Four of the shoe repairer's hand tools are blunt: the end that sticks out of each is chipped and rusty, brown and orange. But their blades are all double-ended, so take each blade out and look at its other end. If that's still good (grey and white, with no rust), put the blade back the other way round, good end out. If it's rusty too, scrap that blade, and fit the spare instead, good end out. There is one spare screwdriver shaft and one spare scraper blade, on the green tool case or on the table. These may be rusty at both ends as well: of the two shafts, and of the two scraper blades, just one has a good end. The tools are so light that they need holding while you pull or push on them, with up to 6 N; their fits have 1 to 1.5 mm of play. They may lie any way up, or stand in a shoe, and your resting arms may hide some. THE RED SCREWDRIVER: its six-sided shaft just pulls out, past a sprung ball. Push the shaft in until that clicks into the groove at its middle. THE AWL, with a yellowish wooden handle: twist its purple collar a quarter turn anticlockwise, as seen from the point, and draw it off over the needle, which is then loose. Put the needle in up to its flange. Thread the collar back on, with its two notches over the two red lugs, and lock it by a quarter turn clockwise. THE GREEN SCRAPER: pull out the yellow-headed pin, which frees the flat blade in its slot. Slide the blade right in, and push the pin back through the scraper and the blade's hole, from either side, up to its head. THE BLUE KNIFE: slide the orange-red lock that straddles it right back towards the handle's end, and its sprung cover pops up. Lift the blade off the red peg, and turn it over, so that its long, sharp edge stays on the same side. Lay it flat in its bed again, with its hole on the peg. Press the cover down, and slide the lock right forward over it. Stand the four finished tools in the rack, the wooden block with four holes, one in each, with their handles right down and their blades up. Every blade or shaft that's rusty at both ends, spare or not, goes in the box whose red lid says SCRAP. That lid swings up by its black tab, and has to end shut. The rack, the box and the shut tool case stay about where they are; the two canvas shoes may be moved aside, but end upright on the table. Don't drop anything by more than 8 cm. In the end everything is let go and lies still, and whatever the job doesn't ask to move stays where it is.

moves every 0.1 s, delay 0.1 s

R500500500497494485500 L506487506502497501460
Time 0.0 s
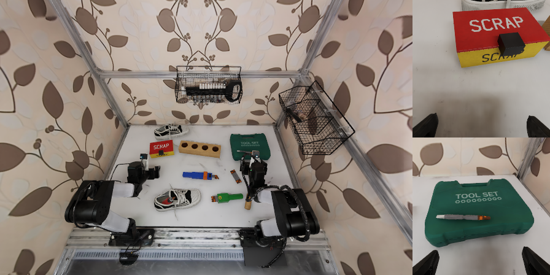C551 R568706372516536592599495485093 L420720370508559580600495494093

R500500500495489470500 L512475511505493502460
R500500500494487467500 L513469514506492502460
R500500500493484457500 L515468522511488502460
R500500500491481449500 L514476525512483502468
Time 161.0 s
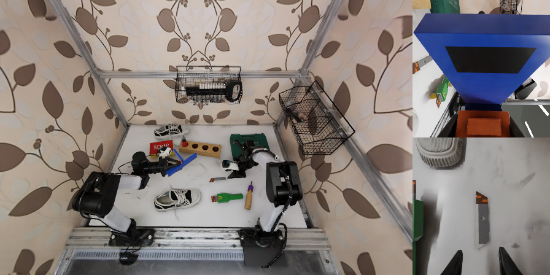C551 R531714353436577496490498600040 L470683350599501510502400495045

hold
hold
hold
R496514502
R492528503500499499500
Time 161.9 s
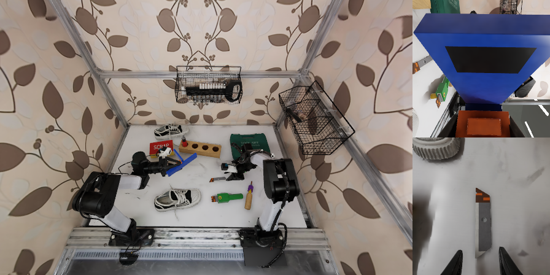C551 R529722353435576495489497599040 L470683350599501510502400495045

R489527504
R492523504
R495520503
R496514503
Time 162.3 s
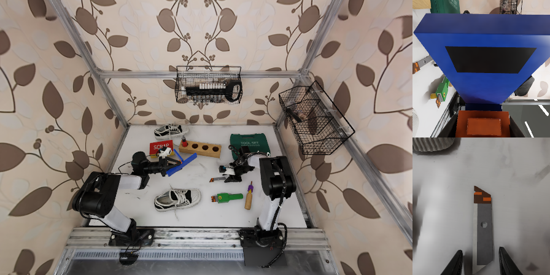C551 R527728353435576496489496599040 L470683350599501510502400495045

R497511501
R497509500
R497509499
R497509498
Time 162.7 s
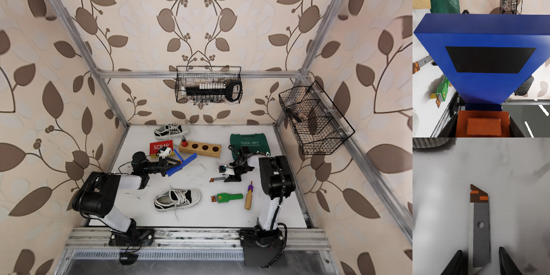C551 R527729354435576497490495599040 L470683350599501510502400495045

R497509498
R498508498
R500506499
R500506499499499498460
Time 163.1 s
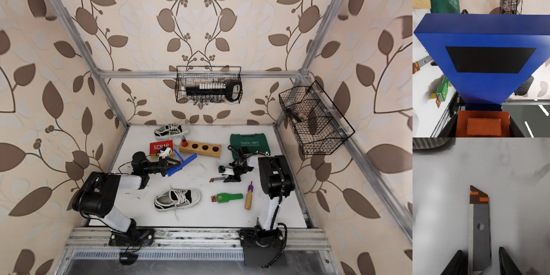C551 R526729354435576497490496599040 L470683350599501510502400495045

R500506499499499498460
R501506501500499498478
R502506501500500498478
R502505500500500498478
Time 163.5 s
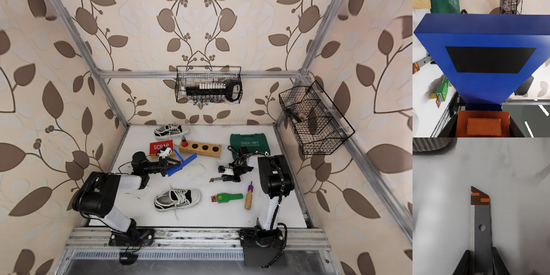C551 R526730354434575496490497599023 L470683350599501510502400495045

R502494500
R502482500
R502471500
R502460500
R502461502
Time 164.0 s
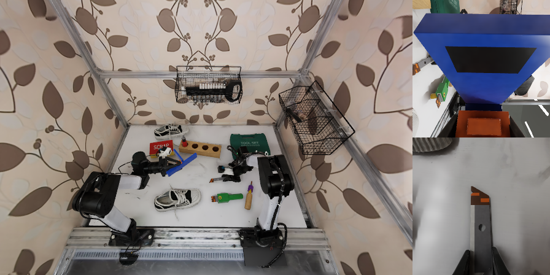C551 R526728353436576494489499599023 L470683350599501510502400495045

R501468503503500500490
R501478501
R501484501
R500483503503500501490
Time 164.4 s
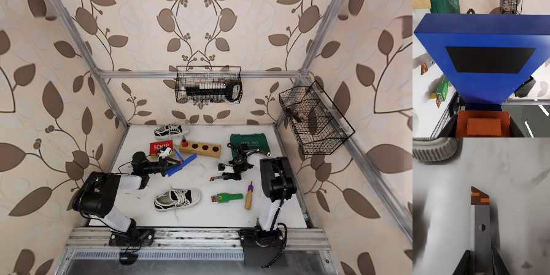C551 R526724353437577493489500599023 L470683350599501510502400495045

R500483504503500502490
R500484505504500502490
R500488504503500502490
R500493502
